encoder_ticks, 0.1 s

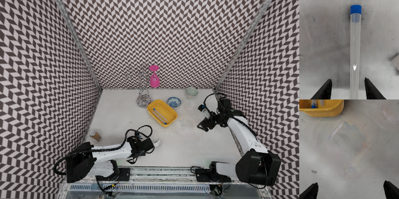R joints -6 75 61 -57 -21 -45, 284 -274 159, 32 32 -89, 67 -74 -2, 92. L joints -62 72 33 -44 -19 -65, 140 161 32, 33 6 -94, 8 -100 -3, 47. Camera -116 67 894, 63 2 -78, 1 -100 -1
1977,2907,2742,1398,1812,1536,92,1345,2868,2422,1547,1828,1313,47

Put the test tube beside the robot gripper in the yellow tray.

1977,2907,2742,1398,1812,1536,93,1357,2901,2397,1629,1840,1343,46
